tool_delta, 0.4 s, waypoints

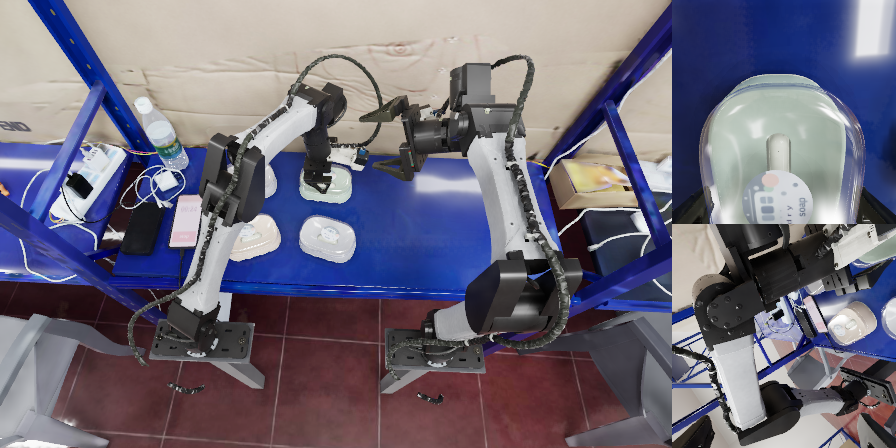R 77 540 466, -85 45 26, 31 84 -43, 92. L -12 789 570, 15 99 -3, -12 -2 -99, 88. Camera 848, 2 88 48, 100 -2 0

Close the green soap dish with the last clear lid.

R500500500500500500501 L498497507501500500489
